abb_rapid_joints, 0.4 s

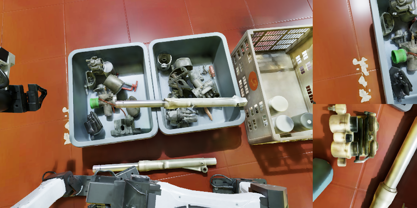R joints 86 105 95 -70 -6 -30, 10 76 151, -11 20 -97, 90 44 -1, 69. L joints 13 74 95 -83 7 12, 267 352 296, 48 -1 -88, -1 -100 1, 91. Camera 102 -10 784, 27 2 -96, 2 -100 -1
T_ROB_R: MoveAbsJ [85.5,104.7,95.3,-69.5,-6.5,-29.5], vmax, fine, tool0;
T_ROB_R: g_MoveTo 68.7;
T_ROB_L: MoveAbsJ [12.9,74.2,94.7,-82.7,7.0,11.9], vmax, fine, tool0;
T_ROB_L: g_MoveTo 91.2;

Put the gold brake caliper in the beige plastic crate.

T_ROB_R: MoveAbsJ [87.9,110.2,101.0,-70.4,-7.0,-32.8], vmax, fine, tool0;
T_ROB_R: g_MoveTo 68.8;
T_ROB_L: g_MoveTo 91.3;
